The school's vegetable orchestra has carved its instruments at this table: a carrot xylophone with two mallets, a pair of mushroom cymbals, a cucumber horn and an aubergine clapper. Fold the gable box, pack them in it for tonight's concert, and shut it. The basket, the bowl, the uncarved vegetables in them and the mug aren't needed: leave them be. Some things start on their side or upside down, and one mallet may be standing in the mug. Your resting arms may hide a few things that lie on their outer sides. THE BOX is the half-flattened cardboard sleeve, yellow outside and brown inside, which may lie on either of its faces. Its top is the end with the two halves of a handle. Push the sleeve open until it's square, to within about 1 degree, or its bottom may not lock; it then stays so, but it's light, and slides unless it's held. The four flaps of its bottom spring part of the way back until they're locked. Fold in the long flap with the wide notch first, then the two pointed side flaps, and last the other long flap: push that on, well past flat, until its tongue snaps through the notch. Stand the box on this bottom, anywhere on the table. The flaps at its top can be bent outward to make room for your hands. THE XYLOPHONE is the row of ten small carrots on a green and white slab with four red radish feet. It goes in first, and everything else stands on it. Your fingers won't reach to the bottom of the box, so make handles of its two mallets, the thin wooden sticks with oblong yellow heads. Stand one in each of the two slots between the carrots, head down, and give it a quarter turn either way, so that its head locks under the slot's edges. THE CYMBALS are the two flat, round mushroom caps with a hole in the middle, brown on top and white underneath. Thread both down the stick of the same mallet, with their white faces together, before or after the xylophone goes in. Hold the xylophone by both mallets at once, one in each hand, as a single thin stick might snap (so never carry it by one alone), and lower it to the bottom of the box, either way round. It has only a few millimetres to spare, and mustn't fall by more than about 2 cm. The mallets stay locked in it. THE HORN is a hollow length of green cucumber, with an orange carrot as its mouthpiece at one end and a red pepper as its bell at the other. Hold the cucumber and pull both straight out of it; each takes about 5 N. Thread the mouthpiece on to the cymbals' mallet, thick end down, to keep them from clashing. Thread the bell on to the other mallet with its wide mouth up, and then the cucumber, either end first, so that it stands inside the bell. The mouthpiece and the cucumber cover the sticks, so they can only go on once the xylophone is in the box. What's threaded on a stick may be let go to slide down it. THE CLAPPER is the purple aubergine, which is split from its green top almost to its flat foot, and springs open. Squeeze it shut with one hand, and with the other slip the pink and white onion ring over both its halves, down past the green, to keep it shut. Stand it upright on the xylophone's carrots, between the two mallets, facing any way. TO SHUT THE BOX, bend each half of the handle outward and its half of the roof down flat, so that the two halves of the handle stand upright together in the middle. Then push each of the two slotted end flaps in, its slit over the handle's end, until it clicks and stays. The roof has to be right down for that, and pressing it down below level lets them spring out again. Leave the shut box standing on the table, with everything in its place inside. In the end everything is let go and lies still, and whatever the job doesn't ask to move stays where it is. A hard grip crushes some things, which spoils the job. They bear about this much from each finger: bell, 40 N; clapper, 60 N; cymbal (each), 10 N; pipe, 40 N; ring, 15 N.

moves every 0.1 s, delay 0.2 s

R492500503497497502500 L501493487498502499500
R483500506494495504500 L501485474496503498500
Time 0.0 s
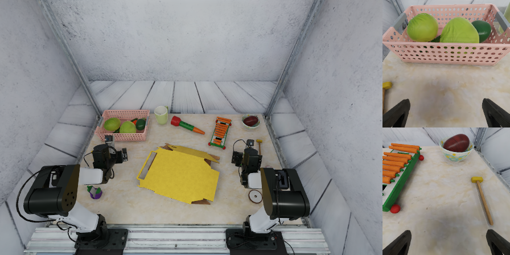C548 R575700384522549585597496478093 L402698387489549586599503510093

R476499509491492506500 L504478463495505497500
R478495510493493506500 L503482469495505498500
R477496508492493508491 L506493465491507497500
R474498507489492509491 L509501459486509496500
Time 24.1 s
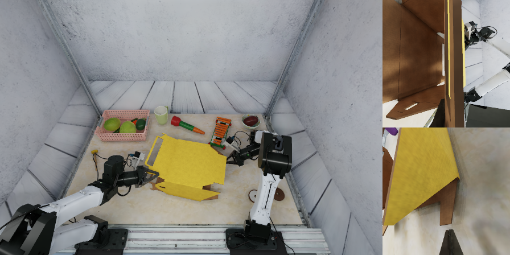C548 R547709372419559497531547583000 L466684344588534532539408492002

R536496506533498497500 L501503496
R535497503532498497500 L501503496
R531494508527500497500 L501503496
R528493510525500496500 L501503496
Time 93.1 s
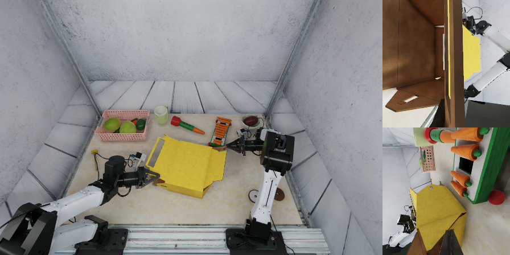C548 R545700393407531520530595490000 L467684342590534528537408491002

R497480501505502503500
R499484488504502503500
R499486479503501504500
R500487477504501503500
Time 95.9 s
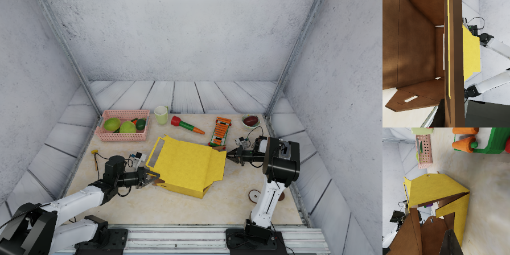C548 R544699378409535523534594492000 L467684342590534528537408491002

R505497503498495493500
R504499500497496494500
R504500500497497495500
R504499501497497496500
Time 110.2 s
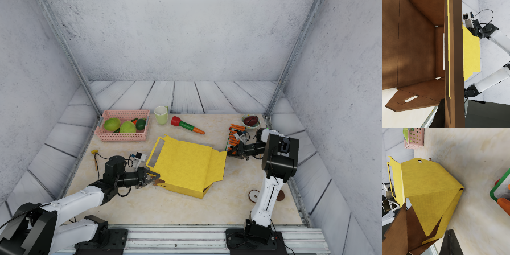C548 R547697379413548510549586512000 L467684342590533528537408490002

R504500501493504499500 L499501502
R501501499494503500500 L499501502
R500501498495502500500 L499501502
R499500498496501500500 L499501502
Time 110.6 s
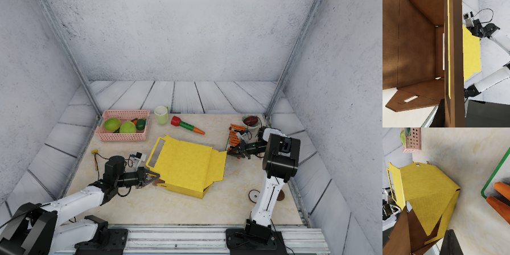C548 R549696380414550511551586507000 L467684342590533528537408490002

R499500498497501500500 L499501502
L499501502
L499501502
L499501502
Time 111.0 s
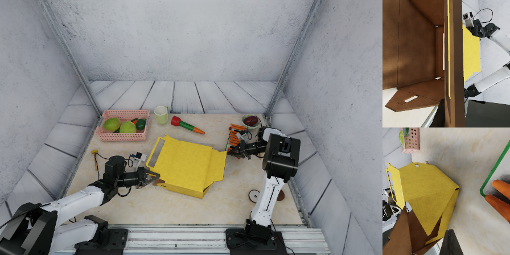C548 R549696380414550510551586505000 L467684342590533528537408490002

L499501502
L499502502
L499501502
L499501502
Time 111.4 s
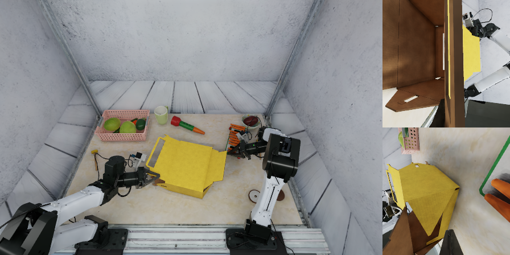C548 R549696380414550510551586503000 L467684342590533528537408490002

L499501502
R488500508497498498500 L499501502
R476499517493497496500 L499501502
R467499526491496495500 L499501502
R471501523491497496500 L499501502
R474503521489499495500 L499501502
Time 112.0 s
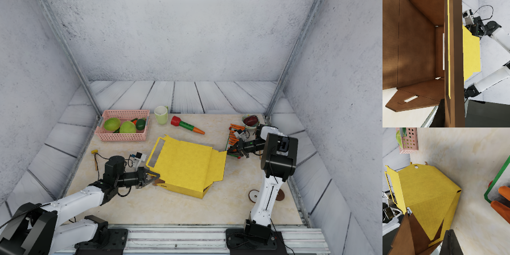C548 R544695384416553506553584503000 L467684342590533528537408490002

R474504522488500494500 L499501502
R471502528488500492500 L499502502
R475503520491499494500 L499502502
R473506516489500493500 L499501502
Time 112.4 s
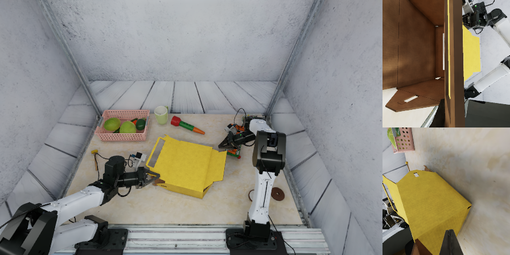C548 R535695392419558499558581497000 L467684342590533528537408490002

R472509514488501491500 L499501502
R470510519488501490500 L499501502
R465517511488501488500 L499501502
R464523503487502487500 L499501502
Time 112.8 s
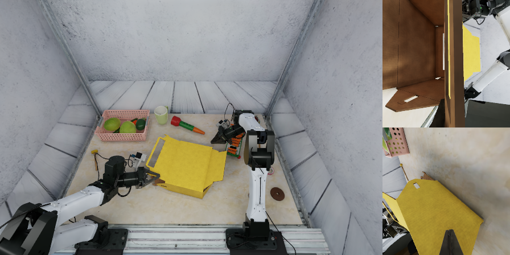C548 R525696399423564492564576492000 L467684342590533528537408490002

R468526497487502486500 L499501502
R469529497489503486500 L499501502
R472530496491504486500 L499501502
R475529495493504486500 L499501502
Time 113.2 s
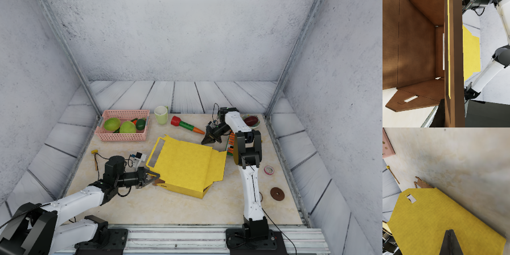C548 R513702398432571483573566484000 L467684342590533527537408490002

R478527499495504488500 L499502502
R487522502497503492500 L499501502
R495515505499503495500 L499501502
R499509505502502497500 L499500502
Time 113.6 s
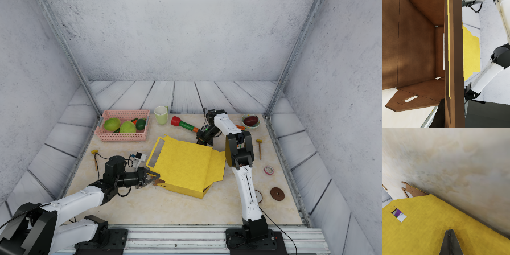C548 R505709394441577478580555478000 L467684342590533527537408490002

R499507504503501499500 L499500502
R498507500503501499500 L499499502
R498505498503501500500 L499499502
R497499496503499500500 L499500502
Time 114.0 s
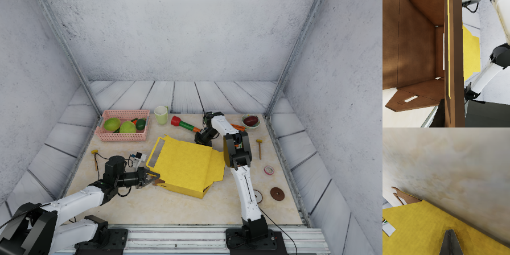C548 R505713393442578477581553475000 L467684341590533527537408490002

R496494494503497501500 L499500503
R495493491502495501500 L499500503
R495493488501494502500 L499500503
R494493486501492502500 L499500503
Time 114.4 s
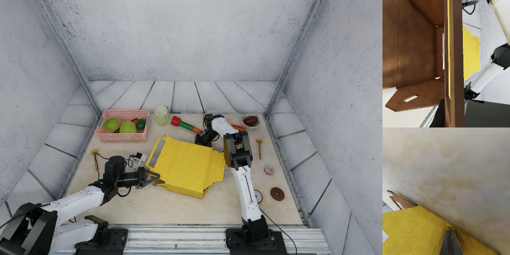C548 R505715393442579479581554476000 L467685341590533527537407491002

R494493484500492502500 L499500503
R493493482498491502500 L499500503
R492494479497491502500 L499500503
R492494480497492502500 L499500503
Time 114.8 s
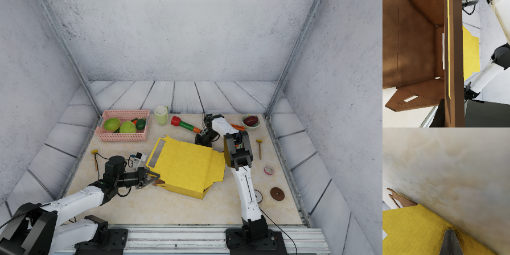C548 R505715393442579479581555481000 L467685341590533527537407491002

R492494480496494501500 L499500504
R492494480495495501500 L498500504
R493494480494495501500 L498500504
R492494480494495501500 L499500504
